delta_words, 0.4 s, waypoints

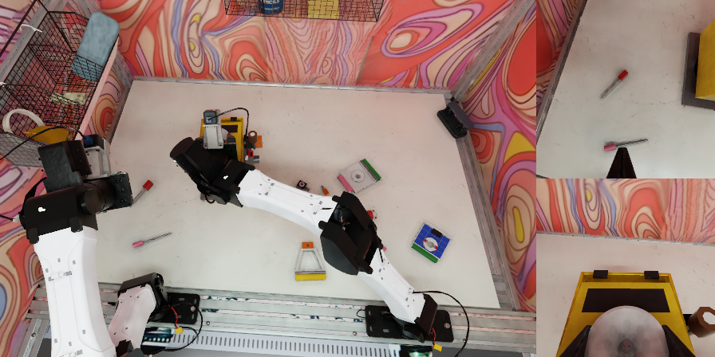R -127 669 486, -2 37 93, 100 -1 3, 50. L -328 620 316, -12 81 57, 98 0 20, 0. Camera 853, 0 88 48, 100 0 0

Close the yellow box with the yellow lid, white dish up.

R right 2 down 5 away 7 tipaway 2 cw 1 close 43 L right 0 tipaway 0
